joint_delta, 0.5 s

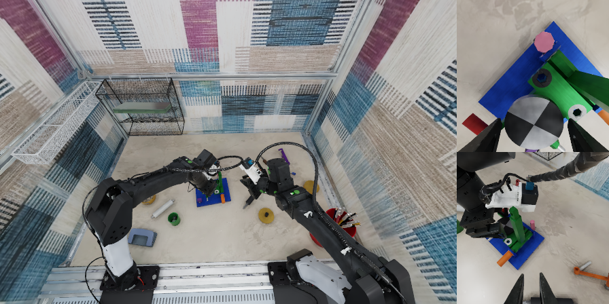R joints 19 65 43 -15 -25 -17, 299 -124 184, 54 64 -55, 76 -65 -1, 15. L joints -39 111 84 -48 -1 -3, 329 36 70, 20 -15 -97, -59 -81 1, 71. Camera -45 -60 794, 62 -1 -78, -3 -100 -1

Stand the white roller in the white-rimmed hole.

R500500500500500500501 L506450531398489521475
